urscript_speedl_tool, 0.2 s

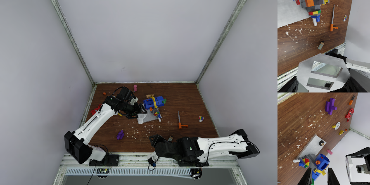R 71 690 209, -51 68 53, -68 -69 23, 27. L 4 654 356, 71 70 1, 70 -71 1, 79. Camera 910, -1 77 64, 100 2 0

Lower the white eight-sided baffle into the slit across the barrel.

speedl(in_tool([0.002, 0.001, 0.002, 0.00, 0.00, 0.00]), a=5) # right
rq_move(184) # right
speedl(in_tool([-0.066, -0.056, 0.111, 0.08, -0.33, -0.23]), a=5) # left
rq_move(88) # left
